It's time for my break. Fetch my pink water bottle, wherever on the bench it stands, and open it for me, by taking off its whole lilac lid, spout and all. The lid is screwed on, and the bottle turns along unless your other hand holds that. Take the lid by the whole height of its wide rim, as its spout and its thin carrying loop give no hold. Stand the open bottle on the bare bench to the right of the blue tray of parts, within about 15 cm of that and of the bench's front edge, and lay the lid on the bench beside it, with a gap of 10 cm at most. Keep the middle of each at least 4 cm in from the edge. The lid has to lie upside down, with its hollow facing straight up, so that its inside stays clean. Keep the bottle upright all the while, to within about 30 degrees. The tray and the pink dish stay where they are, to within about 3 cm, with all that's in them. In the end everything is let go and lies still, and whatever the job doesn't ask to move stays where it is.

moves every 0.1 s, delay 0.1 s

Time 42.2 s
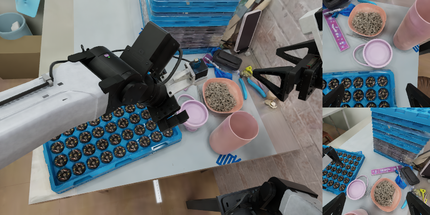C563 R565571318441551563573501568094 L521604306557579521537498407094

L501493501
L501496501
L501497502
L501497502
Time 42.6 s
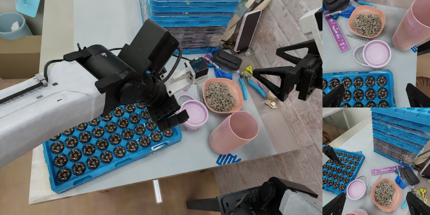C563 R565571318441551563573501568094 L521602306558578522537499407094

L501498502
L501498502
L501498502
L501498501
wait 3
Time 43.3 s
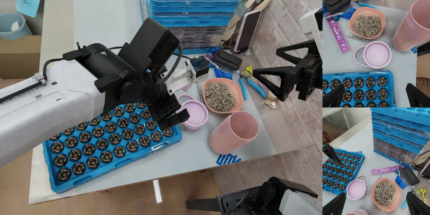C563 R565571318441551563573501568094 L522602306559578522537499407094

hold
hold
hold
hold
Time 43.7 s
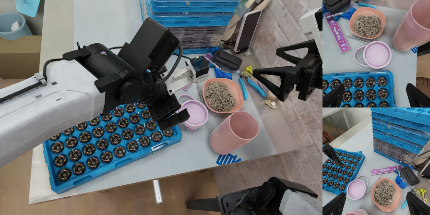C563 R565571318441551563573501568094 L522602306559578522537499407094

hold
hold
hold
hold
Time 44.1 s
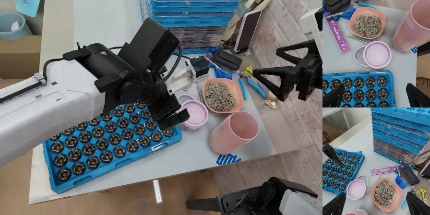C563 R565571318441551563573501568094 L522602306559578522537499407094

hold
hold
hold
hold
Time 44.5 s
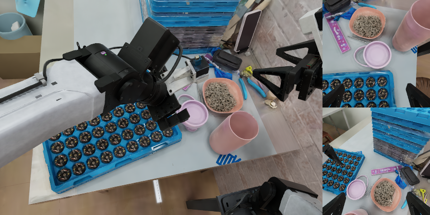C563 R565571318441551563573501568094 L522602306559578522537499407094

done
